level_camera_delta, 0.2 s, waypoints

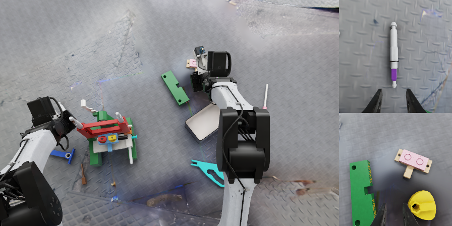R 109 783 450, -21 78 58, 95 4 30, 25. L -378 816 276, -17 88 44, 77 -16 61, 36. Camera 875, 0 93 36, 100 0 0

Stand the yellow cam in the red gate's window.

R534522488492509496501 L499498500500500500501
